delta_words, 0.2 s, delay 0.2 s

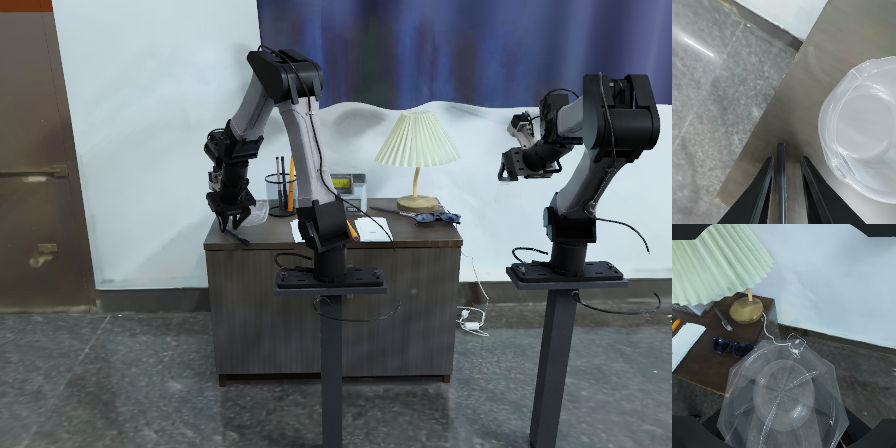R 410 378 1329, -25 59 77, 96 1 30, 60. L -264 504 1340, -21 92 34, 85 0 53, 30. Camera 691, 0 35 94, 100 1 0

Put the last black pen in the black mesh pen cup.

R right 0 tipaway 0 close 11 L right 3 down 8 near 9 tipnear 1 close 30
